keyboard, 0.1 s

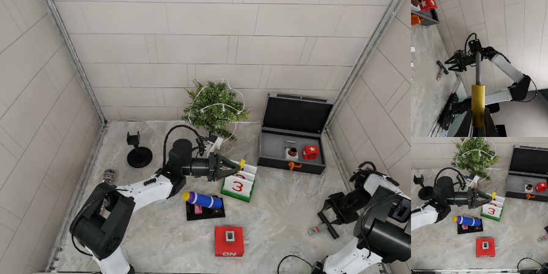R 462 864 351, -27 96 -1, -32 -8 94, 46. L 106 656 422, 100 5 0, 4 -98 -21, 15. Camera 922, 1 76 65, 100 -1 0

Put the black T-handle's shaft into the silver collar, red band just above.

R> r1 L> x15
